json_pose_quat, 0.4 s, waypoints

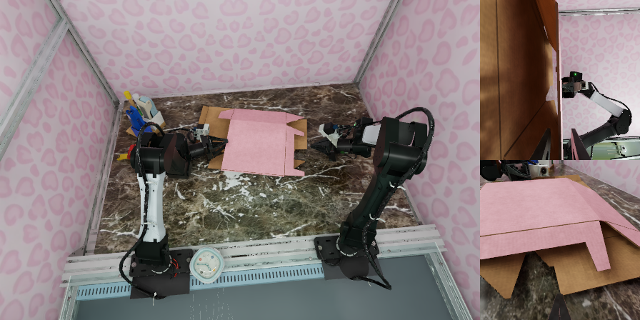R 371 -271 49, 37 84 -41, 92 -40 0, 0. L 418 71 54, 22 -97 0, -1 0 100, 20. Camera -164 39 869, 52 -2 -85, -8 -100 -3
{"right": {"position": [0.371, -0.271, 0.049], "rotation": [0.299, -0.703, -0.458, -0.455], "gripper": 0.000}, "left": {"position": [0.418, 0.071, 0.054], "rotation": [0.703, 0.702, 0.075, 0.083], "gripper": 0.020}}

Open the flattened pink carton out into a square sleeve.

{"right": {"position": [0.372, -0.271, 0.052], "rotation": [0.295, -0.701, -0.460, -0.458]}, "left": {"position": [0.441, 0.052, 0.058], "rotation": [0.702, 0.702, 0.085, 0.086], "gripper": 0.019}}
